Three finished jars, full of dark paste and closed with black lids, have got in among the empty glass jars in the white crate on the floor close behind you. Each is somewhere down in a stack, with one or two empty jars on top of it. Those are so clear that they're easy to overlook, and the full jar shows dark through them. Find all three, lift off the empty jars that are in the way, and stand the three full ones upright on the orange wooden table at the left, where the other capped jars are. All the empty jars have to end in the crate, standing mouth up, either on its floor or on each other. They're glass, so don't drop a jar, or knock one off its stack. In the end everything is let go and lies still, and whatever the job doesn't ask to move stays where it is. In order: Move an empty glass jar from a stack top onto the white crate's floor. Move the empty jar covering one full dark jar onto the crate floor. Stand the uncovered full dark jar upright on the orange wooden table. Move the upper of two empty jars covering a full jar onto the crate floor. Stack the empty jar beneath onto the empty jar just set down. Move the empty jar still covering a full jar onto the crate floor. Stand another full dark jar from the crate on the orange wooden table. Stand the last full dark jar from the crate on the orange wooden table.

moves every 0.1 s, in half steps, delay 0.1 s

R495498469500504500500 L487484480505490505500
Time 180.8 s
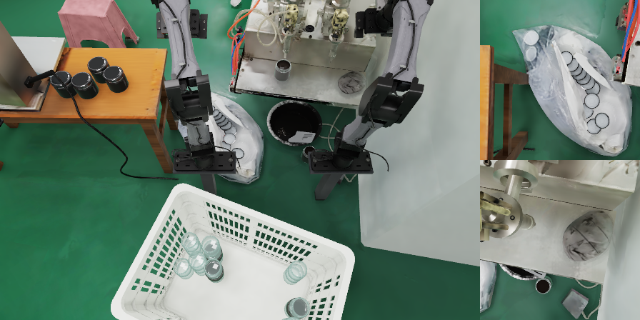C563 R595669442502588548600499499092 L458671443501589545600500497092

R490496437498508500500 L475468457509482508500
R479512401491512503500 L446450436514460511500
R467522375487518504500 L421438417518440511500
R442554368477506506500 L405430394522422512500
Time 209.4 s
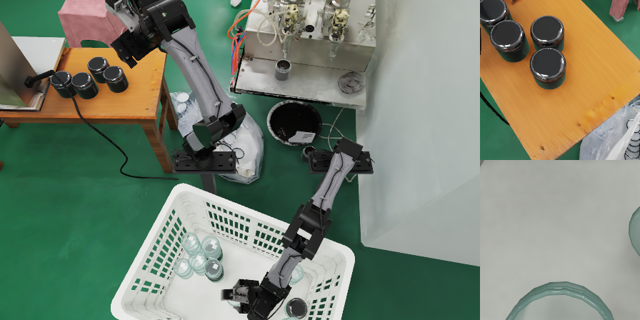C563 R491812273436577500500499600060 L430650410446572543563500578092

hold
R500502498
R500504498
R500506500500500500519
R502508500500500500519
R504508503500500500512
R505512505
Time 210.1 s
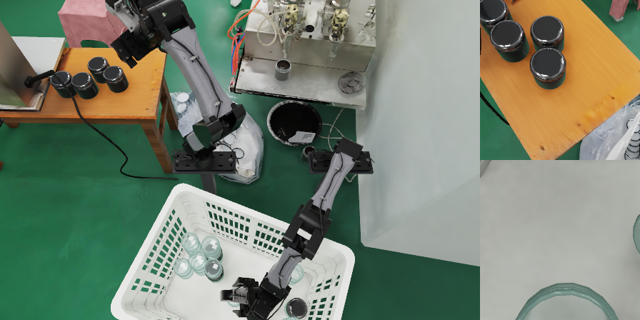C563 R490812272436577500500500600078 L430650410446572543563500578092

R505514507
R505514507
R508480487498498502500
R510444467491496505500
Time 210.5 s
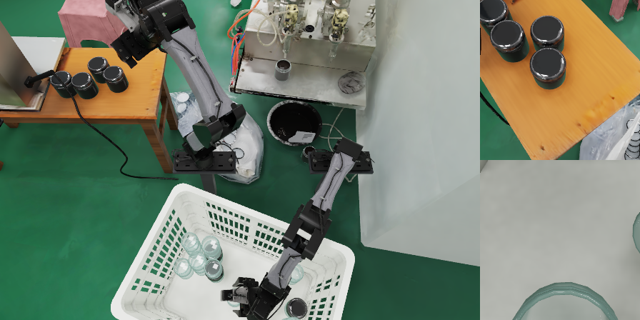C563 R491812272436577500500500600078 L430650410446572543563500578092

R525428464489496504500
R537410460485496504500
R549390439480480499500
R557382429476466496500
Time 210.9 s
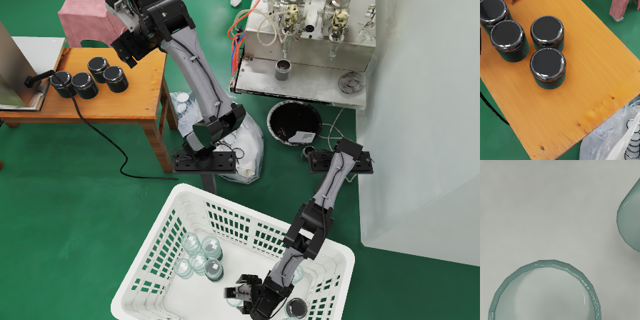C563 R495810274437578501499497600078 L430650410446572543563500578092

R554388436480442488500
R550400444486424485500
R555412451493408485500
R561416454494398485500
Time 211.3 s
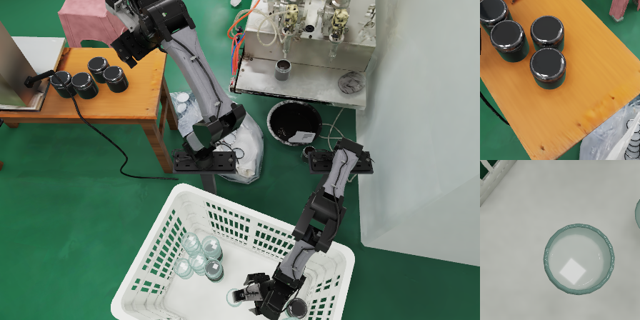C563 R504798272445582487476500597078 L430650410446572543563500578092

R563416464498392486500
R568416469498386486500
R572412470495382491500
R577412475493380495500
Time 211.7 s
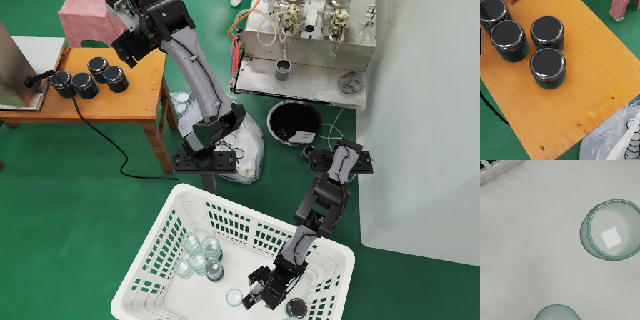C563 R512791273464588470435499576078 L430650410446572543563500578092

R584416482488378498500
R588420487484378499500
R592426496480378501500
R595430500475380502500
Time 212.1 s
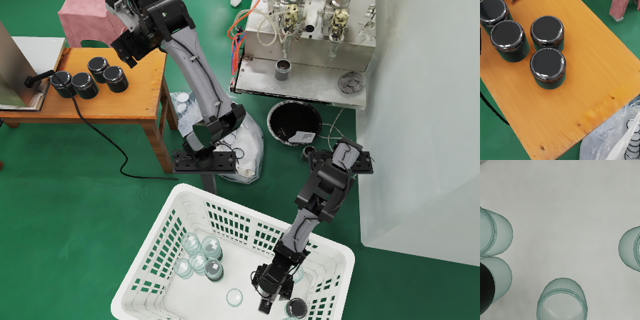C563 R520783273485589456406500533078 L430650410446572543563500578092

R597436502470390499500
R597438504468398499500
R594466510471414493500
R591490516476428488500
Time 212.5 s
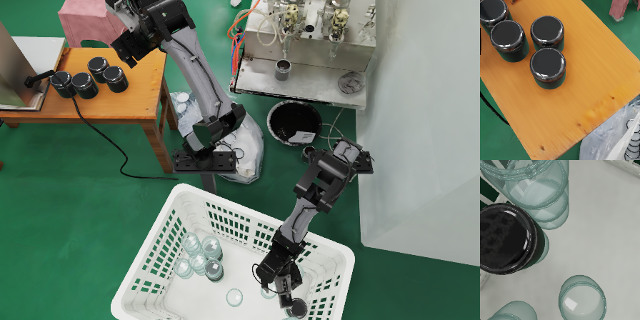C563 R530779275507585449401500486078 L430650410446572543563500578092

R574504496479448490500
R560516480483464491500
R552524479488476490500
R541516475488484490500
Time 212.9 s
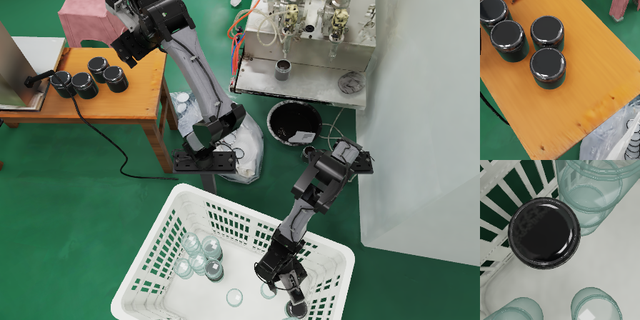C563 R535781276517583448406499467078 L430650410446572543563500578092

R536496470485486491500
R532484469483488493500
R531484473485488491500
R532486477485488491500
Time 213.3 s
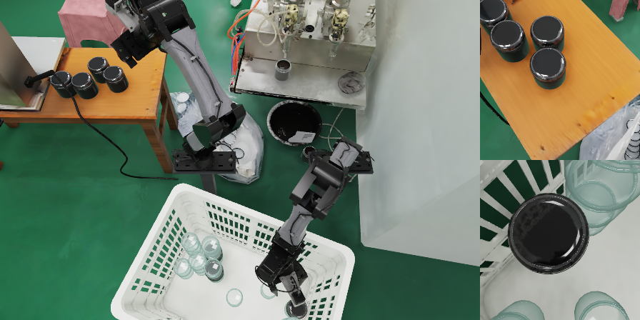C563 R536784275518583448406499465078 L430650410446572543563500578092

R534486479488488490500
R534488481488488490500
R531490483488490490500
R524492488491492492500
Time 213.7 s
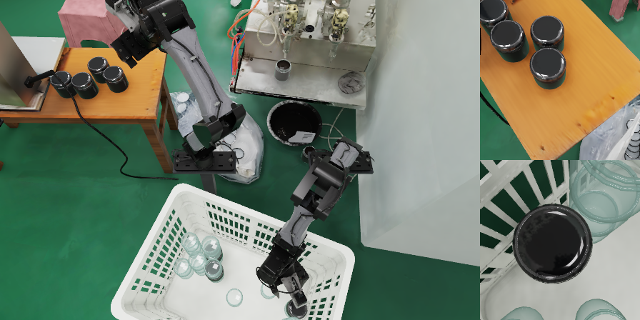C563 R538783273521581446407499463078 L430650410446572543563500578092

R515494494493496495500
R510498500
R506500503
R505504507
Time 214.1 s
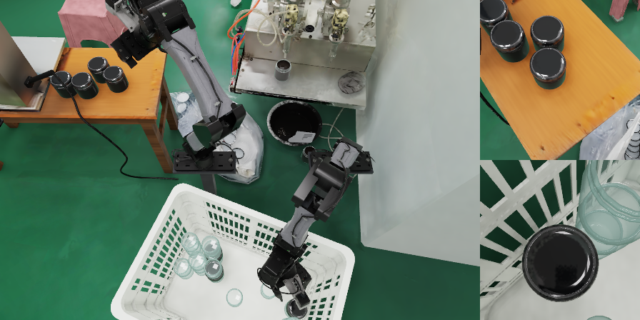C563 R539782272523579443408499461078 L430650410446572543563500578092

R505506509
R503504509
R501504506
hold
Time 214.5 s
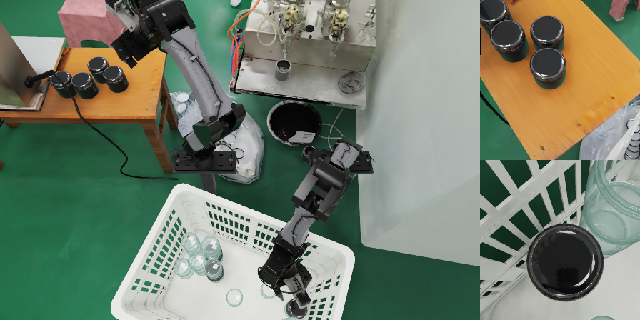C563 R540782272524579443408500461078 L430650410446572543563500578092

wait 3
R499508494
R502516486500498500500
R504528476
R504532464498496502500
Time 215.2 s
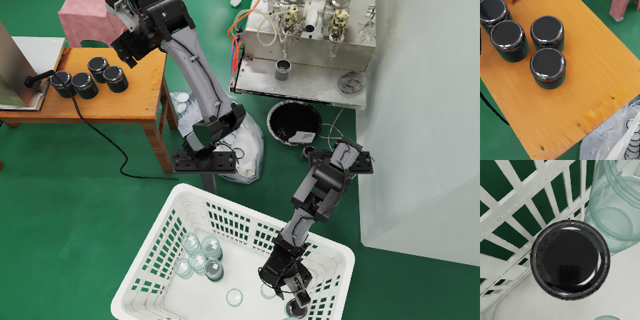C563 R541784273525579445408502460078 L430650410446572543563500578092

R499522461
R496512463495500503500
R491500472
R488496476
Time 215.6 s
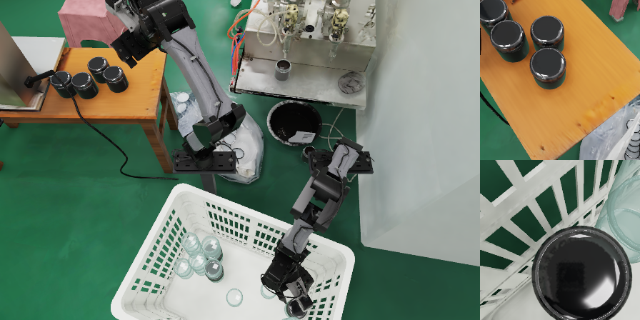C563 R543790270527579446409502458078 L430650410446572543563500578092

R487494480
R489494480
R489496482
R489496482
R489494482
R489494482
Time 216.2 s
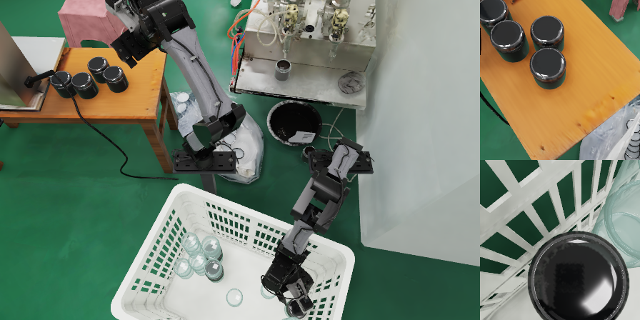C563 R543790269527579445409501458078 L430650410446572543563500578092

R490494486
R493498493
hold
hold
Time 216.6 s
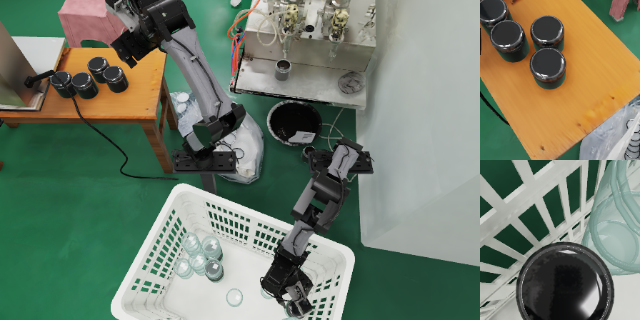C563 R542789267526578444409500459078 L430650410446572543563500578092

hold
hold
hold
hold
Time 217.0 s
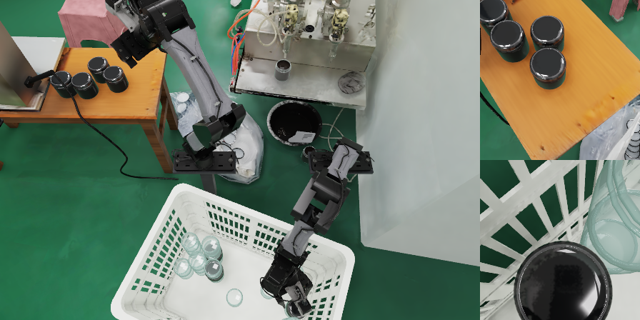C563 R542789267525579444409500459078 L430650410446572543563500578092

hold
R503508494
R504516489
R509522483
R509526481
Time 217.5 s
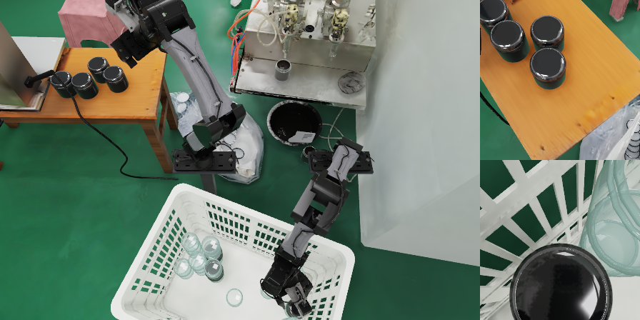C563 R542791266525579444409500459078 L430650410446572543563500578092

R507522481
R505518483
R500510486498502502495
R500506488498502502495
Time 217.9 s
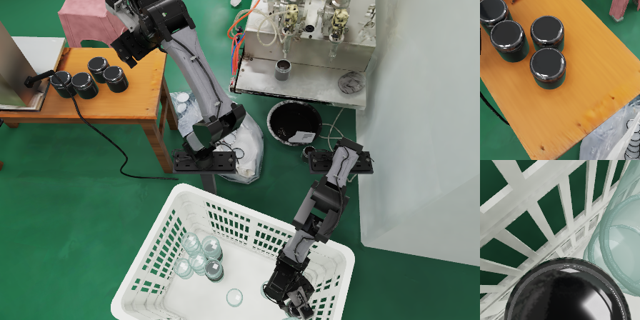C563 R544795264526579445409501458077 L430650410446572543563500578092

R498502489496502501494
R497500491
R497500495
R497498495
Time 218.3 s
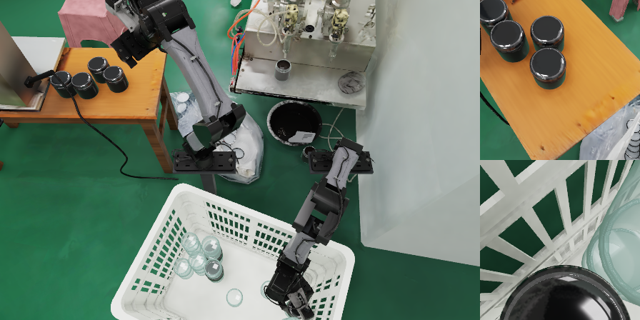C563 R544796263525579444409501459070 L430650410446572543563500578092

R499498494498500500495
R499500496498500500495
R501502496500500500490
R502502498500500500490
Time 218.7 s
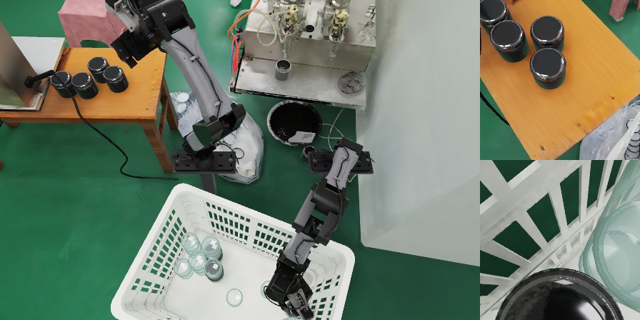C563 R544796263525579444409500459064 L430650410446572543563500578092

R502502498500500500490
R502502498500500500490
R494474497496500501495
R485446493493502503495
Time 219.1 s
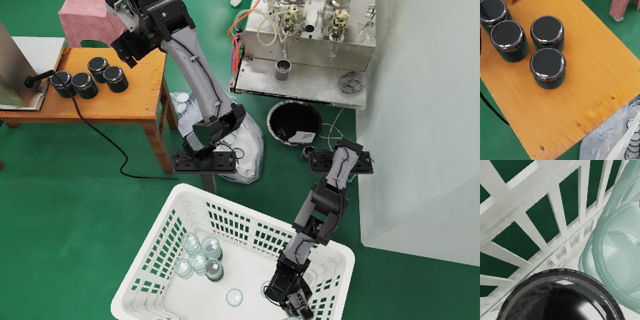C563 R544796262525579444409500460062 L430650410446572543563500578092

R495434515496498497495
R506424536501494492505
R488416536501484492500
R457408527495474495500
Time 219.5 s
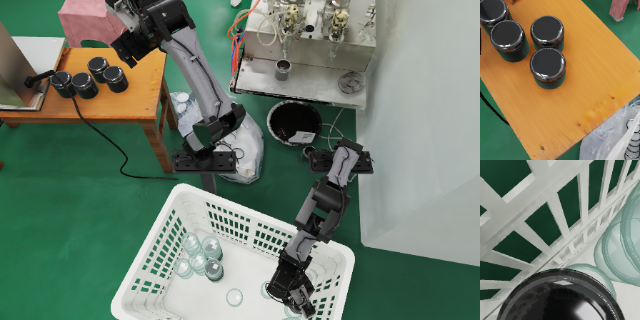C563 R546795267527581448409504459062 L430650410446572543563500578092

R441430535495464493500
R442452543496456489500
R446452541493448491500
R461460548494442487500
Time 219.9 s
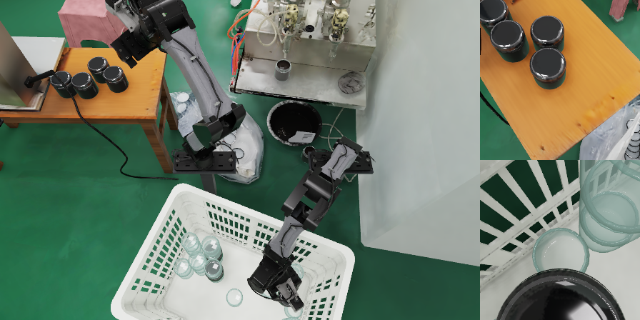C563 R534789271532582452414503449062 L430650410446572543563500578092

R478476557498442486500
R491482563501442484500
R498486559498448486500
R500486549496454487500
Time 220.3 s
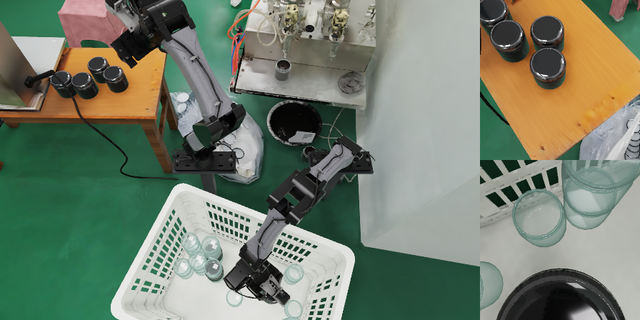C563 R522789274539582459429499430062 L430650410446572543563500578092

R512502535494468487500
R522518524496478487500
R531518520499486484500
R529510517501492484500
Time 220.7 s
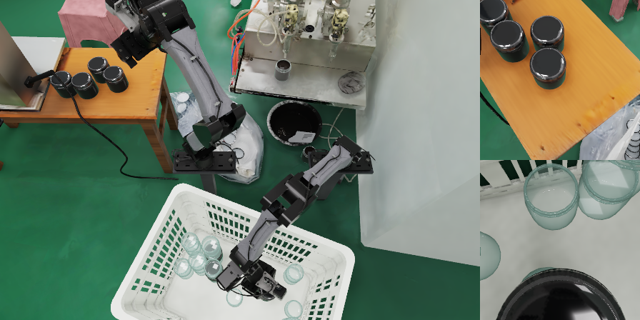C563 R520793277544582464440496420062 L430650410446572543563500578092

R522492512498494486500
R516482511498496487500
R516482511500496486500
R516482511500498486500
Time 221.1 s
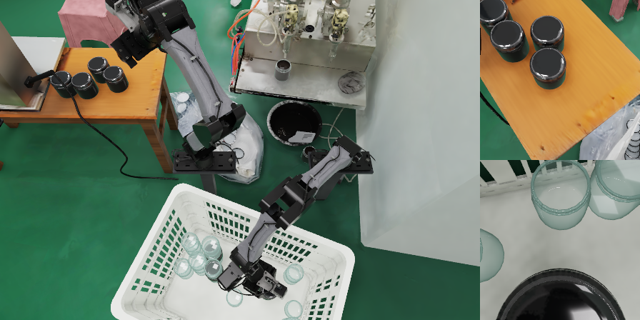C563 R521796278545582464442497419062 L430650410446572543563500578092

R516482511500498486500
R520482514500498486500
R522484514500498486500
R521484510500498486500
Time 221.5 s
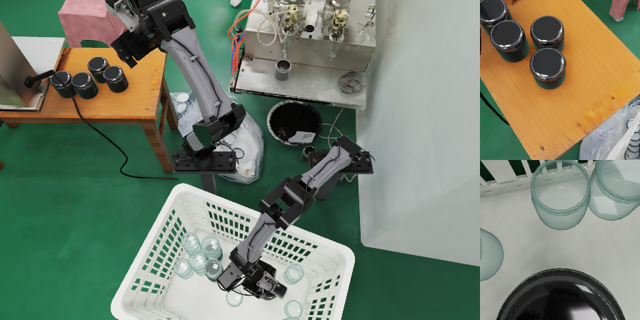C563 R521796277546581465443497418062 L430650410446572543563500578092

R517486509502500488500
R509488506501500492500
R502492502
R496494499
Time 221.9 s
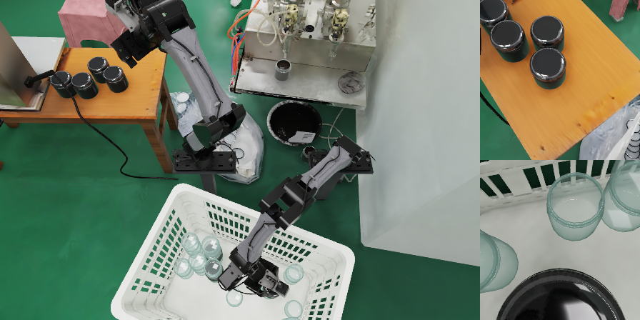C563 R524794279551579466443501418062 L430650410446572543563500578092

R494496499
R492496497
R492496497
R494496497
